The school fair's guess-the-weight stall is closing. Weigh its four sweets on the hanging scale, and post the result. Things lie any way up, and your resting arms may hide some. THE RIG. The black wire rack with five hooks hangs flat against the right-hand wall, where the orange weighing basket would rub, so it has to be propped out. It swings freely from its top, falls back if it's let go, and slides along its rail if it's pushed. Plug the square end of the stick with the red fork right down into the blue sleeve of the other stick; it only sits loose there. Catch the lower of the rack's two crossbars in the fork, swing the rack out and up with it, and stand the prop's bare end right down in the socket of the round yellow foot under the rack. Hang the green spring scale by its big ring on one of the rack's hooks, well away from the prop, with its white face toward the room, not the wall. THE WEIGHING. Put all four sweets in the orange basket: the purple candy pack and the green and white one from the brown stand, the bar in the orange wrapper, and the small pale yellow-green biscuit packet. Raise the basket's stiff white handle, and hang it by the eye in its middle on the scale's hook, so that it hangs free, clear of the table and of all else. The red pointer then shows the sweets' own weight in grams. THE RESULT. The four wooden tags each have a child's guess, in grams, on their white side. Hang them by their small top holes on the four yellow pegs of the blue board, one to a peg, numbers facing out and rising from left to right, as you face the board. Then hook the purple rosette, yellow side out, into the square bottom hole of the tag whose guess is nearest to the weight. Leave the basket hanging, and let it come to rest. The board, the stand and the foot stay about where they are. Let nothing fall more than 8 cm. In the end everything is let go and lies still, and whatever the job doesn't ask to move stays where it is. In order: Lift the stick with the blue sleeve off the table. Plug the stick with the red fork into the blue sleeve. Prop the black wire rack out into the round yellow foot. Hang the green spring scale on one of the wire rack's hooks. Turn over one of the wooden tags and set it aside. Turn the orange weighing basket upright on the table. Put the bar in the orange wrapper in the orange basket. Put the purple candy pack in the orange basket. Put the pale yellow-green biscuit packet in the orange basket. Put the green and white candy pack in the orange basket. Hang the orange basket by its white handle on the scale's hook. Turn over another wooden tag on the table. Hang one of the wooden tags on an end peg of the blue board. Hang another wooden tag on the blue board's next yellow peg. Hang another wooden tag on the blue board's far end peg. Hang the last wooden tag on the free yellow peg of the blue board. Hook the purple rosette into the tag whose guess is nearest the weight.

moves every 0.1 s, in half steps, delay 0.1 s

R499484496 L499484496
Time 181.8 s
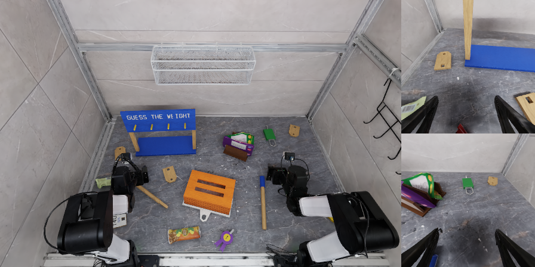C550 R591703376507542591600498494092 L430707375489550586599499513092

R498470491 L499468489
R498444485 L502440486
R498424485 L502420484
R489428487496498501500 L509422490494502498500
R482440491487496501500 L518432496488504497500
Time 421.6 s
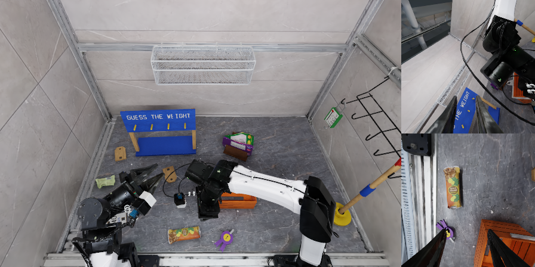C550 R503695320477597490490508599066 L474634329580480557545583466030

R451510458509504480500 L455484484496480501500
R462510463508502484500 L469486484496488501500
R471518461510504484500 L482492483494492500500
R480520468510506484500 L490496483494494500500
R473520468512506487500 L488494482498492501500
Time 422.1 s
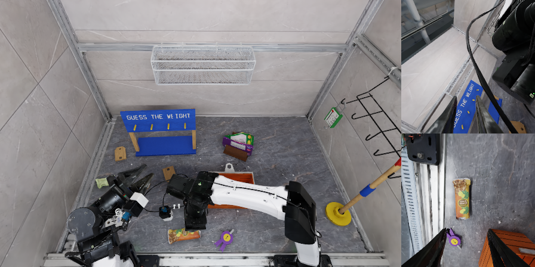C550 R494697312485599493489505599066 L467631327572482567547583471030

R470520465511504489500 L487494486498492501500
R485524479509504490500 L492498492
R495526497508506492500 L500498492
R500526506508506494500 L504498491
R500526508507506496500 L503498495
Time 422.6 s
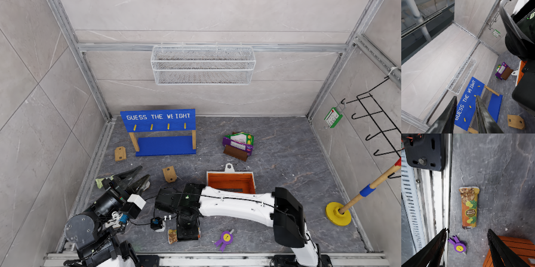C550 R489701306489599495489504599066 L465631326570483570548583472030

R498526506507504498500 L503498497
R501530504505504497500 L501500496
R501532502505502495500
R501532502505502495500
R501526502505502495500
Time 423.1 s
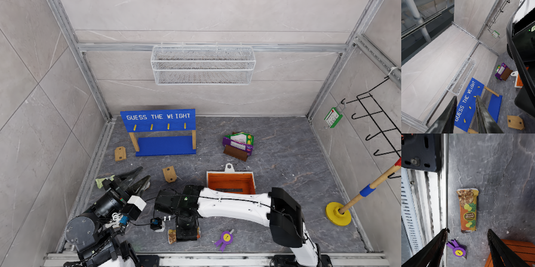C550 R488705307488599495489503599066 L465630325570483569547584472030

R504520501505502495500
R504514501507502498500
R506512502507502498500
R506512502505502495500
R504504501
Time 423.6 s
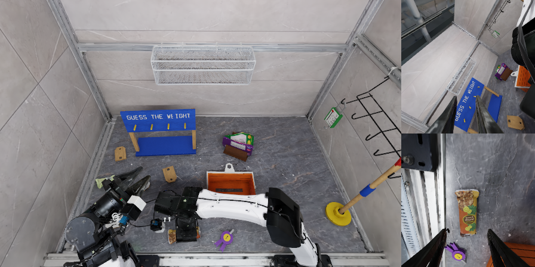C550 R489707306490599496490502599066 L465630325570483569548583472030

hold
hold
hold
hold
hold
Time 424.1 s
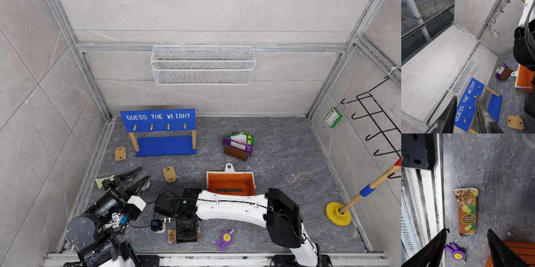C550 R489707307490600498491501600066 L465630325570483569548584472030

hold
R504510501499498502500
R507522506
R509534506499496502500
R509538506
R498534506501494504500
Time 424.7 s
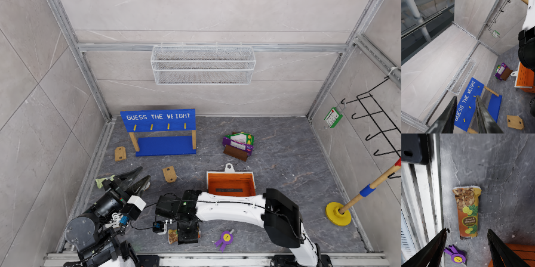C550 R490712306492600498490501599066 L465631325570483569548583472030

R495532503501494504500
R493528502499496504500
R497524503
R499524504
R499524502
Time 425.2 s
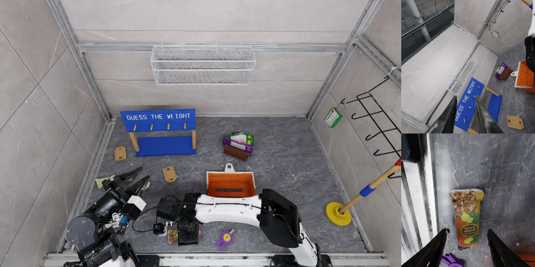C550 R489715307491600498489501599066 L465631325570483569548583472030

R501526502
R502528501
R502524501
R502518501
R502512501
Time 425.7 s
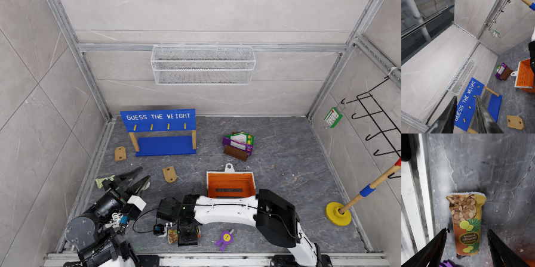C550 R489718307491600498489501599066 L465631325570483569548583472030

R504510501
R504508501
R504508499
R504506499
R502504501
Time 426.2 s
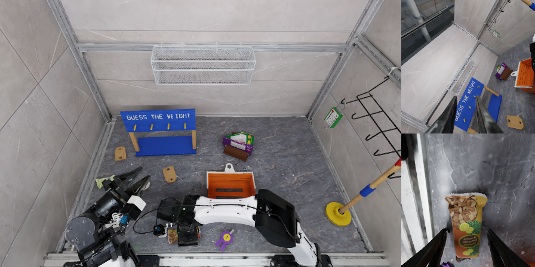C550 R489719307491600498488501599066 L465631325570483569548583472030

hold
hold
R500500500500500500460
R500500500500500500460
R502500501500500500460
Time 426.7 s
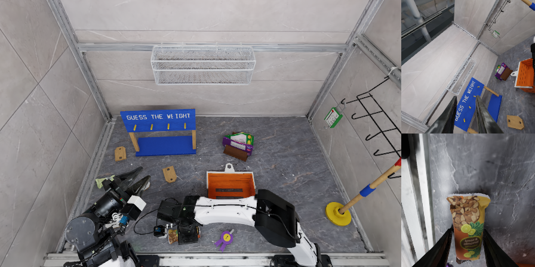C550 R489719307490599497487501599033 L465631325570483569548583472030

R502500501500500500467
R502502501502500501468
R502502501500500500468
R502502501500500500468
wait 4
R502480501
R502458501
R504430501
R502402501
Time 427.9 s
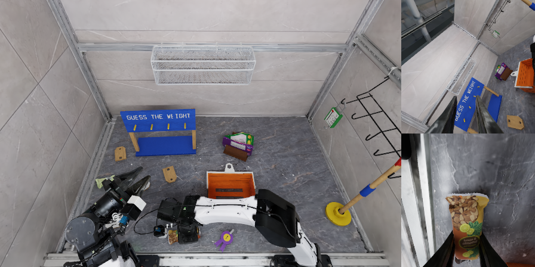C550 R490719306492600497487502599032 L465631325570483569548583472030

R495408503
R495424503503500505490
R499444502
R499454502
R495454503502500507490
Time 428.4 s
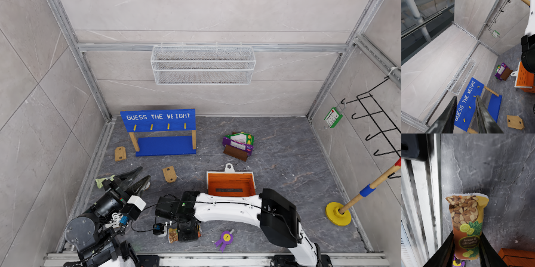C550 R490713306494600496487503599032 L465631325570483569548583472030

R493454504504500507490
R491458504504500509490
R493466504504500507490
R497484503
hold
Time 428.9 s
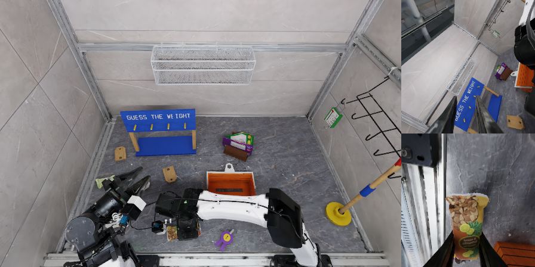C550 R489706306489599497487501599032 L465631325570483569548583472030

R501508502
R500508500
R500508500
R500508500
R500508500
R500508500
R500508500
R500506500
R500506500
R513494522500502500490
R524480543502504501490
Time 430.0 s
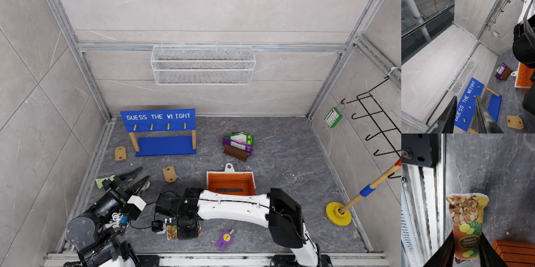C550 R489706307490599498487501599032 L465631325570483569548583472030

R546458570506506502490
R562436585508506502490
R578414587511504505490
R588406583513502506490
R587424571512502503490
